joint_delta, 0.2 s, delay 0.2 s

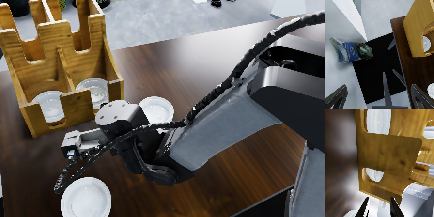R joints 57 107 41 38 38 -77, 322 -1 78, 89 26 -37, 33 19 93, 31. L joints 14 77 99 -83 5 12, 278 361 313, 49 3 -87, 1 -100 -3, 93. Camera -83 7 554, 63 -21 -75, -21 -97 10

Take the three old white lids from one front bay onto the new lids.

R490527498587514509499
